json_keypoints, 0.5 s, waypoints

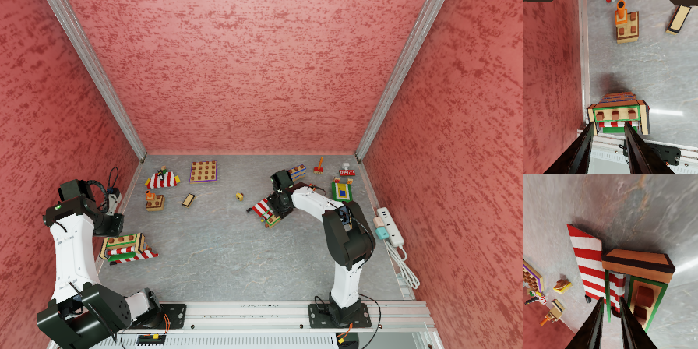R 382 -97 46, 29 28 -91, -70 -59 -40, 21. L 221 436 192, 29 17 -94, 2 -99 -17, 41. Camera -122 -36 893, 63 -1 -77, -1 -100 1
{"right": {"points": [347.5, -130.7, 156.2, 396.4, -84.6, 54.7, 367.8, -108.8, 38.2]}, "left": {"points": [186.2, 415.5, 305.3, 222.1, 405.9, 187.3, 220.8, 465.6, 197.6]}}

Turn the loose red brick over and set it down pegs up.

{"right": {"points": [378.4, -155.0, 216.8, 442.1, -115.3, 118.0, 401.6, -158.5, 94.9]}, "left": {"points": [186.9, 415.3, 306.2, 222.3, 406.1, 188.1, 221.3, 464.9, 198.3]}}
